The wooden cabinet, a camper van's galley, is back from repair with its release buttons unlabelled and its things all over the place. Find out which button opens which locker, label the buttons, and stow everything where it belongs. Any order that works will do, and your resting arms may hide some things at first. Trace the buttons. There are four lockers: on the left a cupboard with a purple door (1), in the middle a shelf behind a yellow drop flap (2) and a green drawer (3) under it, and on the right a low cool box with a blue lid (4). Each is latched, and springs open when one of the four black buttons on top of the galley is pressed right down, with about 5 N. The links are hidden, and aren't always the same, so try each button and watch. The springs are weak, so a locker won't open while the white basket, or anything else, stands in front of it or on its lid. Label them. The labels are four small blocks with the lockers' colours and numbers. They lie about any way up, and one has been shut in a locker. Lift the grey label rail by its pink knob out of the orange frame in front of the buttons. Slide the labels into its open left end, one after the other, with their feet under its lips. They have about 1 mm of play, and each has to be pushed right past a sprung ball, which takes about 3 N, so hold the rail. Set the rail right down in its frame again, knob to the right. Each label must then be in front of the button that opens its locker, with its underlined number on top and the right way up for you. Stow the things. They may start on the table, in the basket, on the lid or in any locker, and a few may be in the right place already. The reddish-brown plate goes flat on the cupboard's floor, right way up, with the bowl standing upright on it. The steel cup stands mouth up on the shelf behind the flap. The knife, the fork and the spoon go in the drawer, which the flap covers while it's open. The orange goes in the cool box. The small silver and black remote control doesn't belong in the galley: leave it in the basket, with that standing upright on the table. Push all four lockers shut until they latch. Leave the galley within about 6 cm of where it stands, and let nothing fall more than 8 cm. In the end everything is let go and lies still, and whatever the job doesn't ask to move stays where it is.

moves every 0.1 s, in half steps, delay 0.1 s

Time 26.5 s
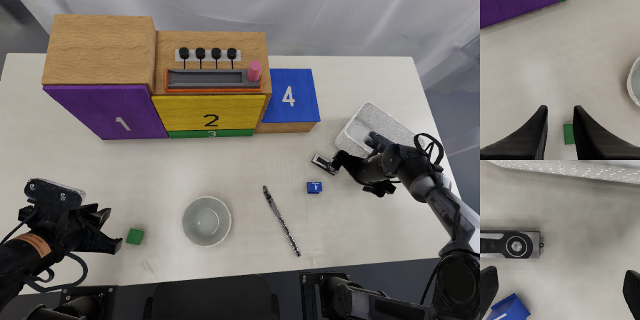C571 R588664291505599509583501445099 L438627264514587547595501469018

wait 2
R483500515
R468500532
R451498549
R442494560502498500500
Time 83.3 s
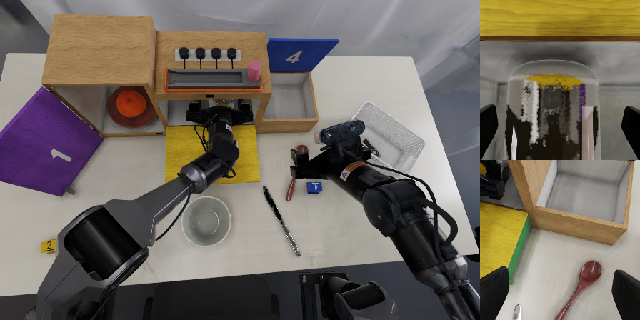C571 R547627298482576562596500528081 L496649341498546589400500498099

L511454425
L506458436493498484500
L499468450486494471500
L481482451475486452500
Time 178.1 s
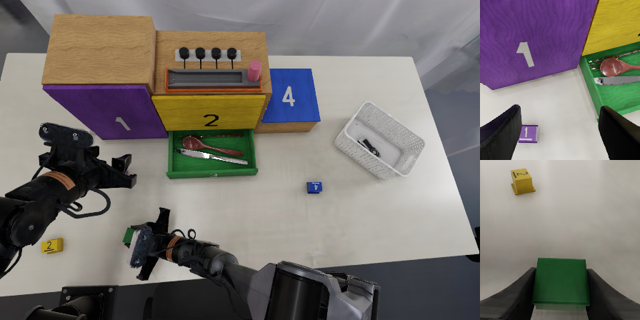C571 R441670252416550519522500597035 L440627293513577562598501478060

R502490500
R502492500
R502490498
R502490500
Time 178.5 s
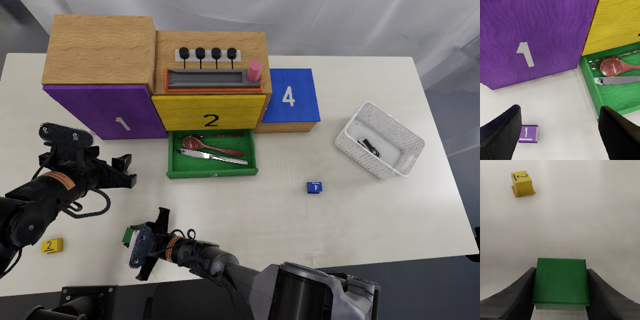C571 R441670252416550519523500597035 L440627293513577562598501478060

R502492500
R500494500
hold
hold
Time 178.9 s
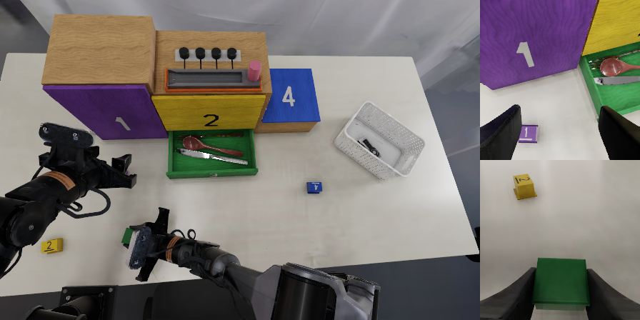C571 R441669252415550519522500598035 L440627293513577562598501478060

hold
hold
R512496507490512495490 L500500500500500500495
R523490513478524493490 L500500500500500500495
R541482523461542488490
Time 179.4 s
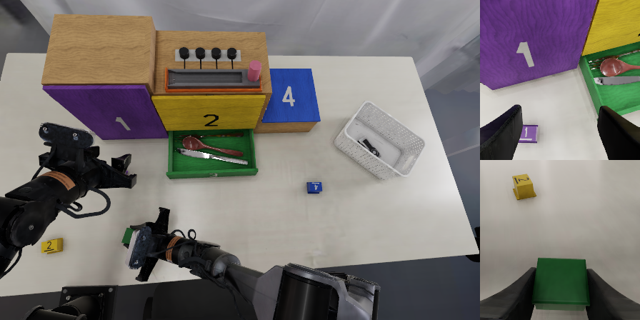C571 R442668252416551520524501597035 L440627293513577562598501478058

R552476527447554487490
R560474528437562488490
R564474530431564490490
R568478532426564493490
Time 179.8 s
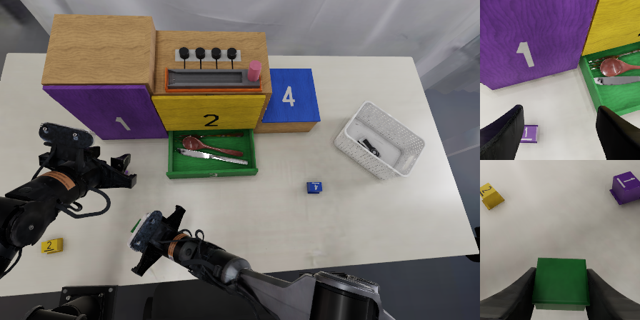C571 R450663257427563527551523582035 L440627293513577562598501478056

R568478530424562497490
R564476530424560503490
R562474528423556507490
R560474526421554511490 L510502499506512506500
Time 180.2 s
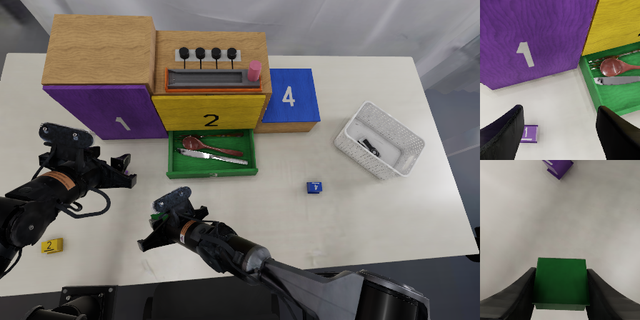C571 R461659262438575523576549543035 L440627293513577562598501478056

R559474524421552515490 L518504495509522515500
R561476520421548519490 L533510488520540527500
R563478518421546521490 L545514485528552536500
R563480518420544525490 L551516483533562542500
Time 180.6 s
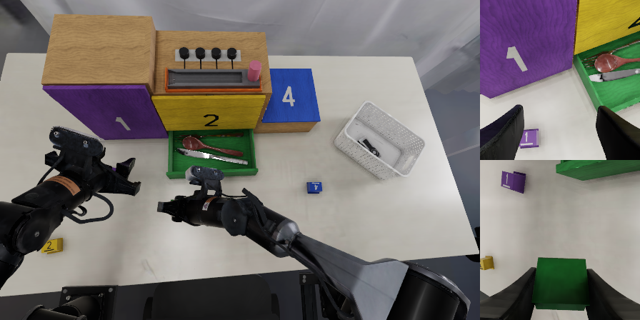C571 R472654267437577510577564493035 L443628291515575565593510466056

R561478518420542527490 L553514483537566546500
R561476518420540531490 L555514481541568547500
R559474514420540535490 L555514481541568547500
R551476511430534534490 L557514480543566547500
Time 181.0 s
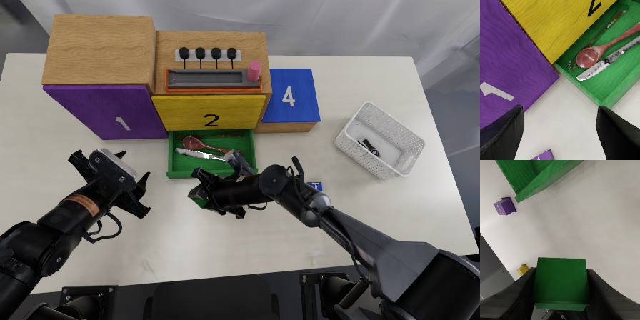C571 R483650273428569497560560447035 L451630289523567571570539440056

R543478511436528532490 L558512478545566545500
R530484506450520525490 L558512478545566543500
R522490501463514520490 L558512476547566545500
R508494497477506513490 L560512474547566543500
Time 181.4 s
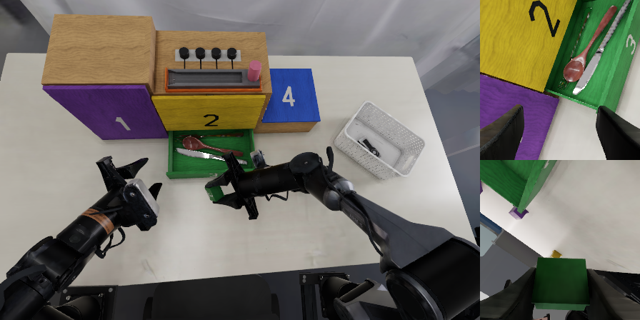C571 R491647276417556491540547422035 L460632285535557575533567434056

R500498494485502509490 L560516472547566543500
R494500494492500507490 L560520470547564543500
R494500496494500506490 L560522468547564543500
R494500496494500504490 L560522466549564543500
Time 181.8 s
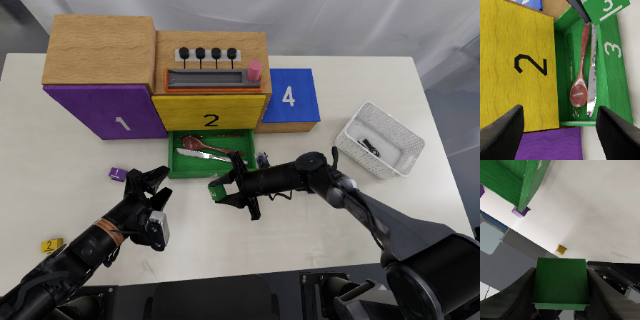C571 R492646276415553490537544418035 L469634281549547573492586450056

R496500496494498504490 L558522464550564541500
R496500496 L559524462550562539500
R496498498 L557524461550562537500
L550522465544554531500
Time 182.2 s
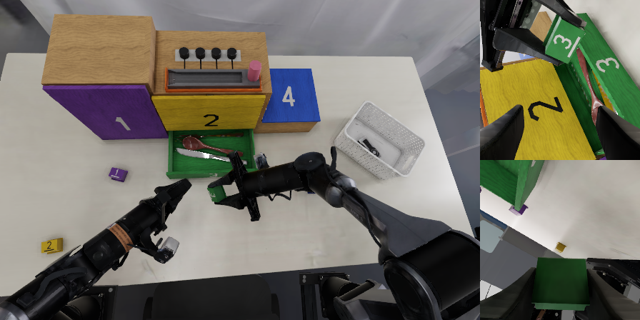C571 R492646275415551488537542417035 L478636276563541566460590483056

L544518467540548527500
L534516472529536520500
L525514478521528513500
L515514483509518509500
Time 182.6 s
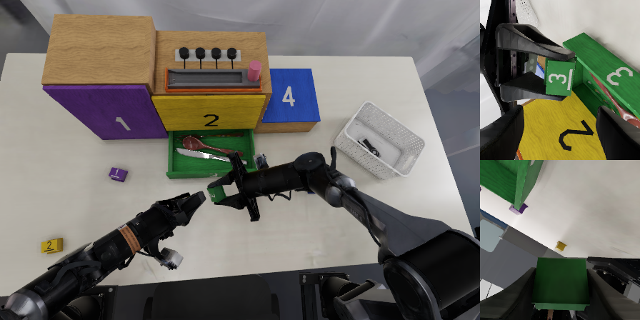C571 R492646275415551488537542417035 L484638273573537558447584513056

L509512487504512504500
L505510490500506502500
L502510492
L502510492
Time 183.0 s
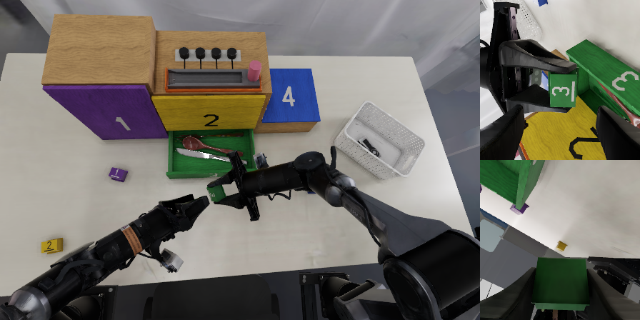C571 R492646275415551488537542417035 L486638271575536555446582519056

L500510494
L500508494
L500506496
L500504498
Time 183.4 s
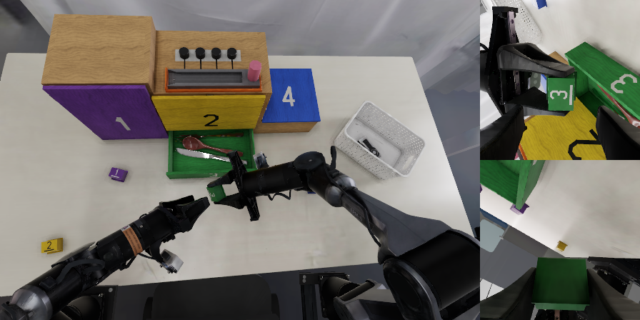C571 R492646275415551488537542417035 L486639271576537554446582519056

hold
hold
hold
hold
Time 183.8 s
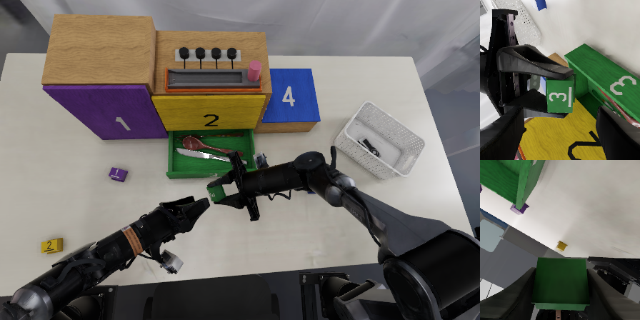C571 R492646275415551488537542417035 L486639270576537554446582519056

L517508511498500502500
L535516524494500504500
L542516533
L542514535
L536516528
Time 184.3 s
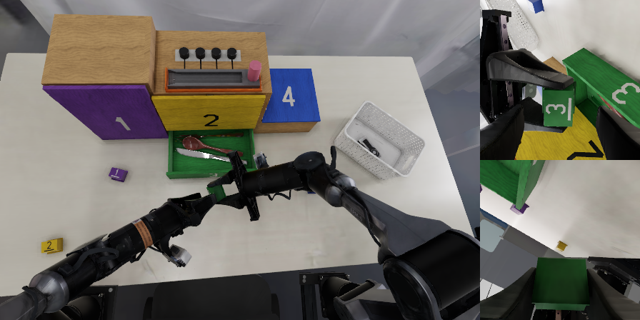C571 R492646275415551488537542417035 L491642273576539552445582518056

L533514524
L523504517
L515496511
L510492507
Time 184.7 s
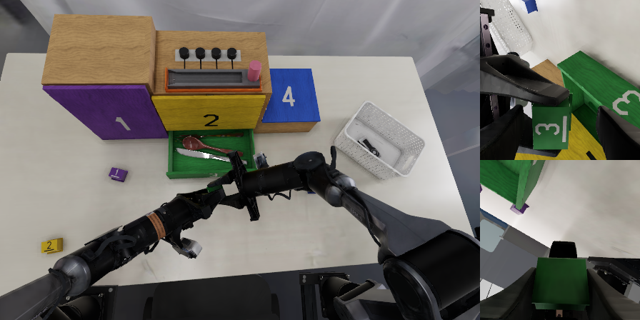C571 R492646275415551488537542417035 L494646276575541552444581516056

L508490504
L508490504
L508490504
L506492502
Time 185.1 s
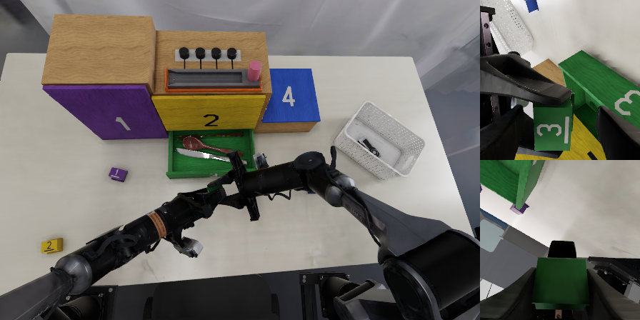C571 R492646275415551488537542417035 L495645277575541552444581517056

L502496500
hold
hold
hold
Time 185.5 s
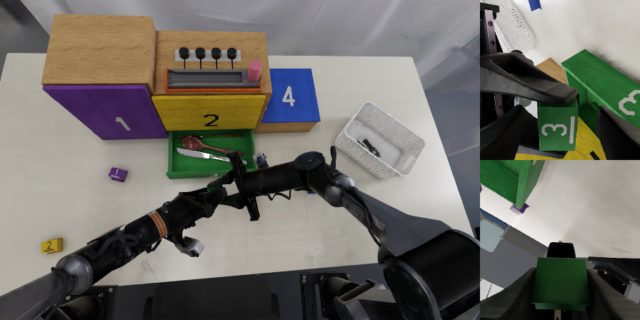C571 R492646275415551488537542417035 L496645277575540553445582517056

L500500500500500500460
L500500500500500500460
L500500500500500500460
L498502500500500500475
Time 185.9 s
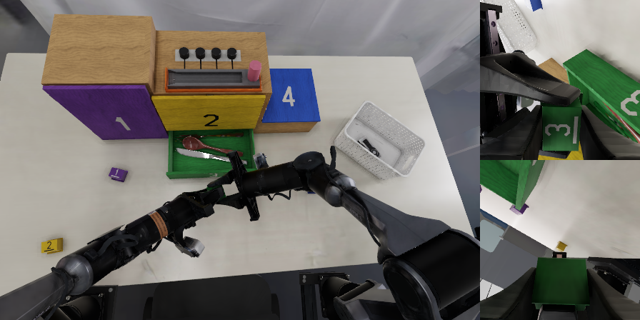C571 R492646275415551488537542417035 L496644277575540553445582517026

L498502500500500500475
L498502500500500500475
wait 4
R500500500502500500519
R500500500502500500519
R500500500500500500517
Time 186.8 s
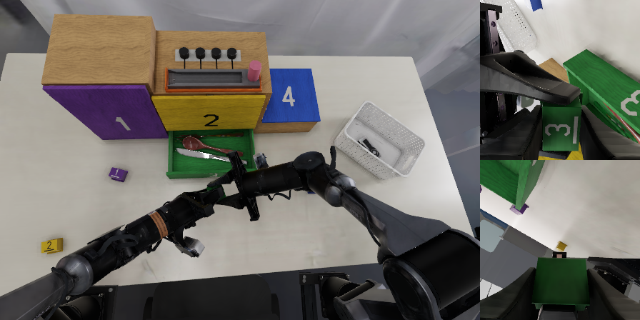C571 R492646275415551488537542417044 L496644277575540553445582517025

hold
hold
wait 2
R522488503 L484510497490492505490
R544476507 L468520494479482511490
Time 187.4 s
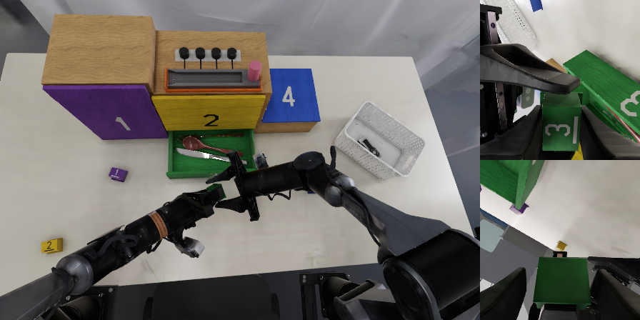C571 R492646275415551488537542417054 L496645277575540552445582517026

R560468508506498496500 L439538488461464518490
R564470504512496493500 L417550481449452521490
R568476498533488480500 L401558474438444522490
R572480495550482469500 L396560469436440522490
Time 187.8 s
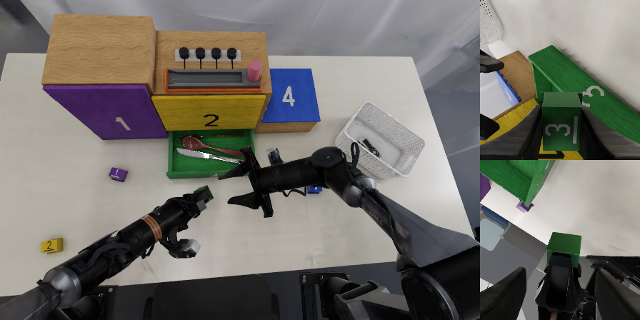C571 R500641277416553490539547420054 L486650276560557556437577491025

R583484491563476460500 L394558467434438524490
R591488494571474454500 L394552467434436522490
R595490492571470450500 L396544467434436522490
R597492494571470448500 L398538466437436520490
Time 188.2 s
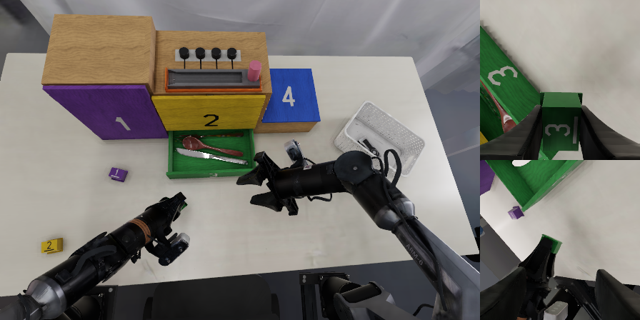C571 R512636275428569500559560446054 L469661271532582547438556445025

R597490494570466446500 L400534464437436520490
R597488494570466446500 L402534462436438522490
R594486496568462444500 L418536465441444520490
R592484496566460444500 L434534466447452517490
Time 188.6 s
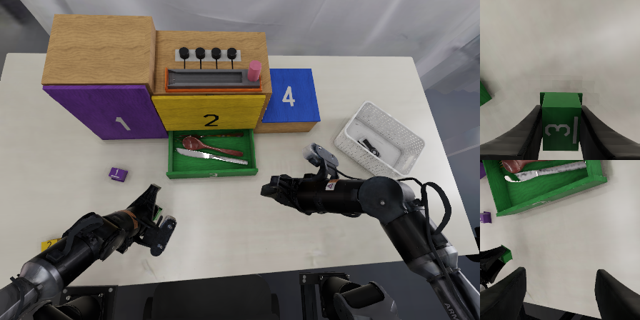C571 R527633272448584516582555483054 L453667267509596525458526413026

R590484496560458442500 L459530475459466511490
R590482496558458440500 L477526483471476508490
R580484497550462445500 L491526487482486505490
R570484498543466451500 L497526490490492501490
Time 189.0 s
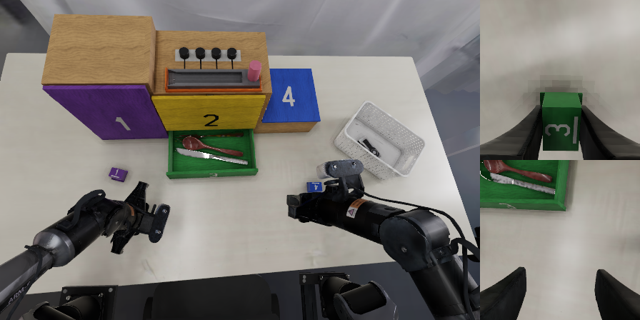C571 R541630270468588534595527518054 L446672265500600507474506404026

R552488501532474462500 L499516492494496500490
R538490504524480471500 L498508496
R522494505515488483500 L498504496
R512498507509494491500 L498502494
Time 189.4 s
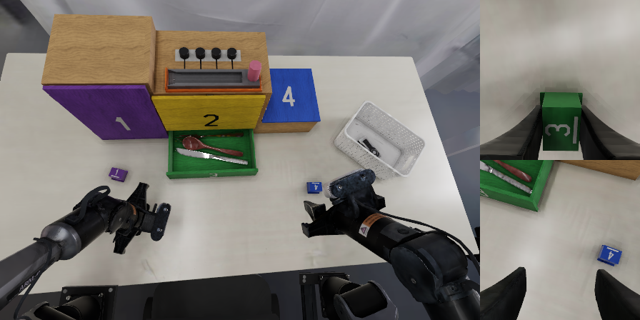C571 R549628269480587544594504535054 L446674264499600504476504403026

R506500506506498496500 L498502494
R504500506 L496502494
R504500506 L498502494
R501500508 L498502494
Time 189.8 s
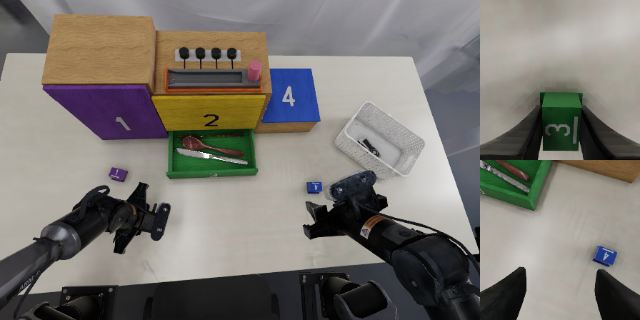C571 R550628269481587545593502536054 L446674264500600504477504403026

R502500506 L498502494
R502498506 L498502496
L498502496
hold
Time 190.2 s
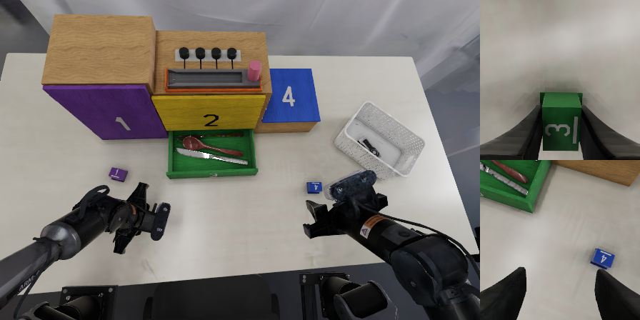C571 R550628270481586547593501536054 L446675264500600504477504403026

hold
hold
R500500500500500500510 L500502498498500502519
R500500500500500500510 L500502498500500502519
R500500500500500500505 L498500498500500502516
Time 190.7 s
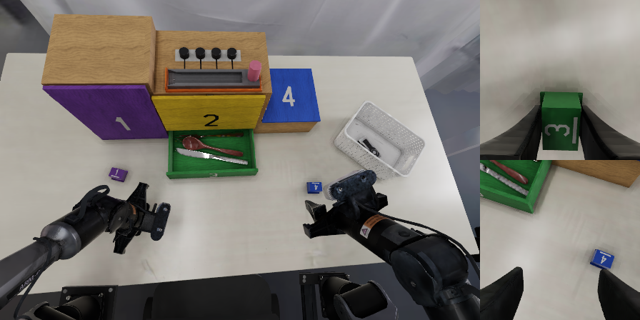C571 R550628270481586547593501537061 L446675264499600503477503403034

L500496502
L502496504
L502496504
L502496504
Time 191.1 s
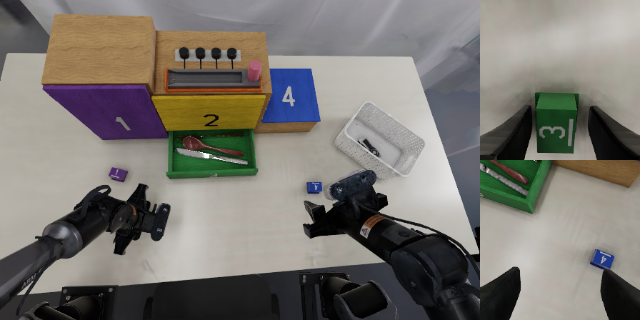C571 R550628270481586547593501537063 L445675264499600502478502403043

R509522509492506498500 L502470502
R519542517486514495500 L502446502
R534578532476524495500 L502432502502494498500
R548610541466532492500 L500430502502486496500
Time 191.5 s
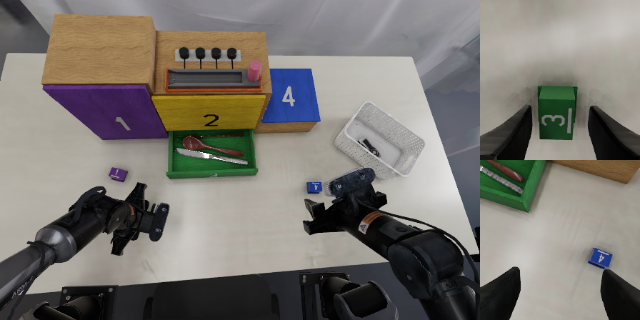C571 R552631272484588545594500534063 L445671264499600503478503403043

R555626548464538494500 L498430502508462493500
R557628548464540494500 L494430504513442487500
R552614541472536496500 L492426505517424483500
R546598535476530496500 L490424507517416479500
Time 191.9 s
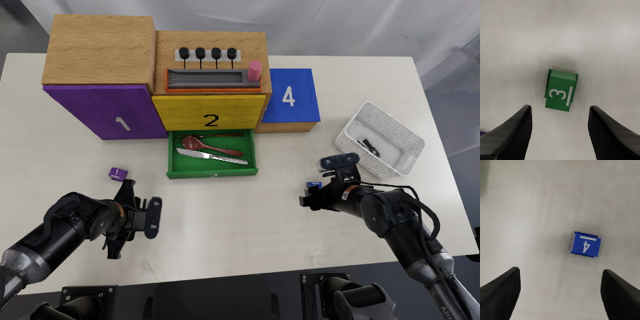C571 R560651279495596527599501515063 L445660264501600509497509400043

R535572524484522497500 L490422505518412473500
R525552518488518499500 L490420505518412471500
R515526513494512500500 L492420505518412467500
R507512510498508500500 L492418507518414465500
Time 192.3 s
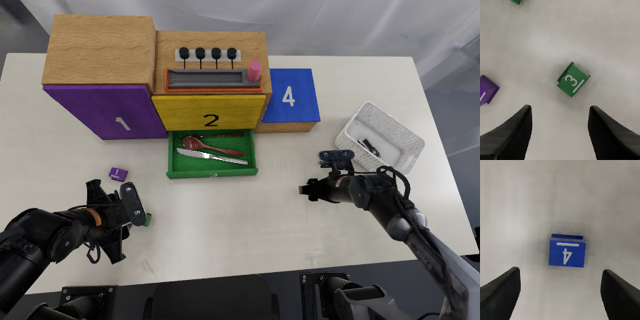C571 R565663282499598518600500504063 L442647264506597522544517412043

R504502506 L490418507520416461500
R502500506 L490416507521418459500
R502500504 L492424505518428461500
R502500504 L492432505516436463500
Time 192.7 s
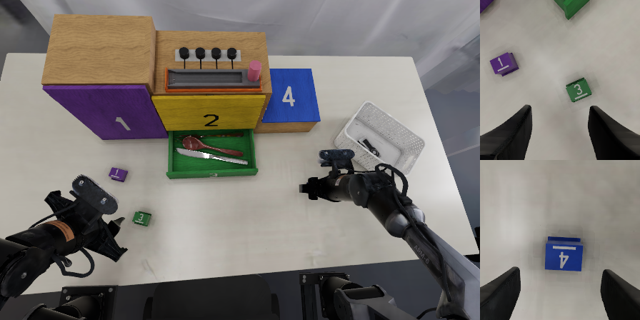C571 R566664283500598518600500503063 L439635264511593536581513443043

L494448506514454471500
L496460506511466477500
L500474504507480486500
L502482504505488490500
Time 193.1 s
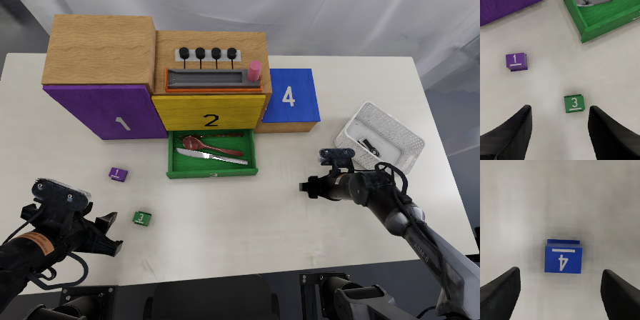C571 R566664283500598518600500501063 L438629264513588545594504465043

L504486506502494494500
L502488506
L502488504
L502490504
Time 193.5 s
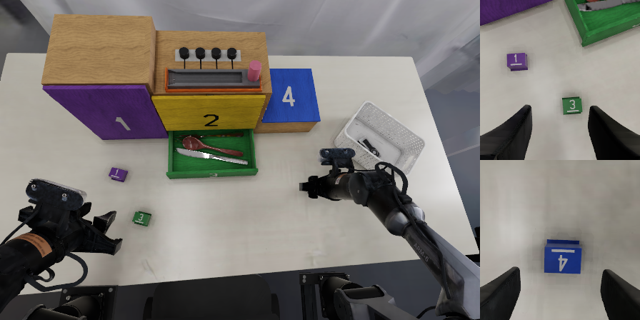C571 R566664283500598518600500501063 L438628264513588546595502469043

L502492504
L502494502
hold
hold
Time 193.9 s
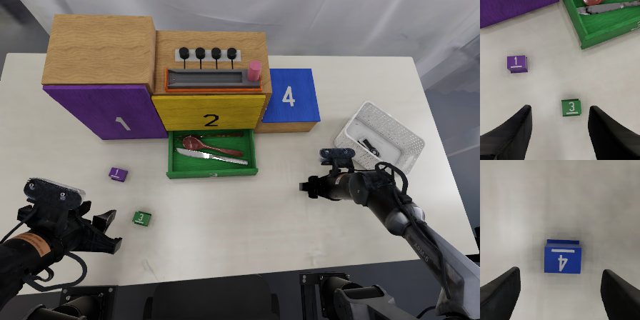C571 R566664283500598518600500501063 L438627264513588546595502469043

hold
R502522502
R504544506498502500500
R501554508
R501554508
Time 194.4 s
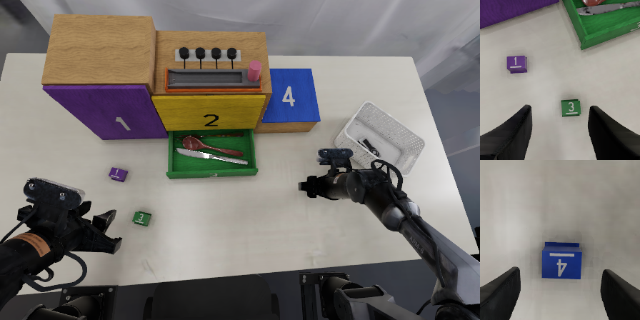C571 R566667284500599517600500501063 L438627264514587547595502469043

R500548506
R500544506
R500530502
R500516498
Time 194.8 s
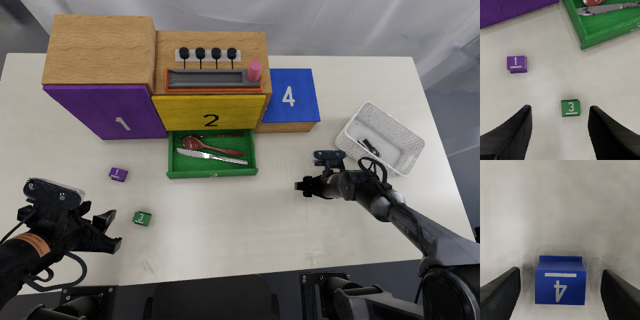C571 R566675286500599517600500500063 L438627264514587547595502469043

R498506496
R498504496
R498504496
R498504496
R498504496
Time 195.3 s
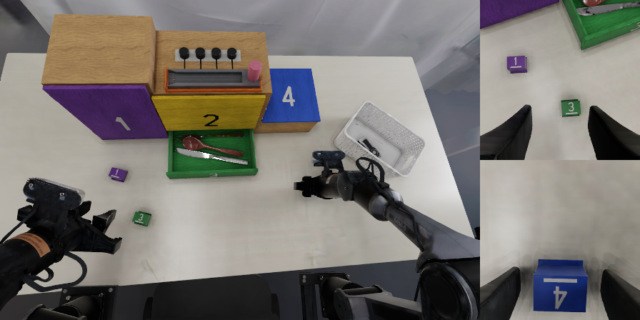C571 R566676286500599517600500500063 L438627264514587547595502469043

R498502498
hold
hold
hold
R500500500500500500460
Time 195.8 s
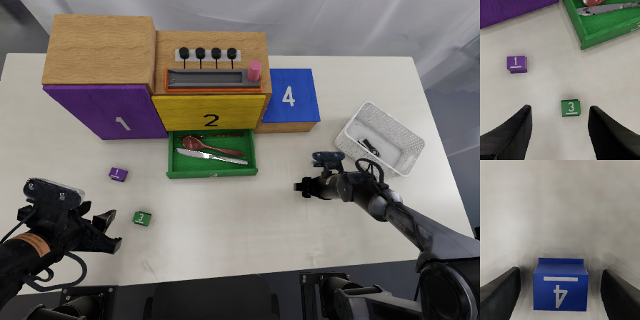C571 R566676285500599517600500500063 L438627264514587547595502469043

R500500500500500500460
R500500500500500500460
R500500500500500500465
R500500500500500500466
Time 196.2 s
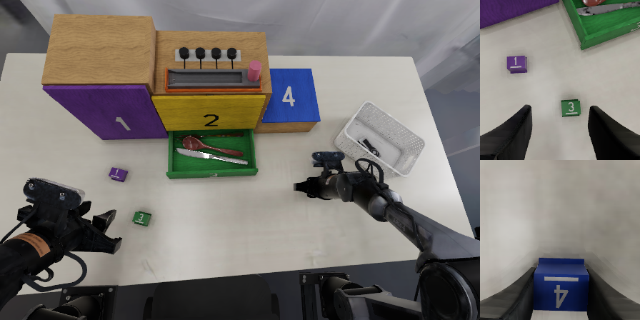C571 R566676285500599517600500500035 L438627264514587547595502469043

R500500500500500500466
R500482500
R500462500
R500454500
R500452502
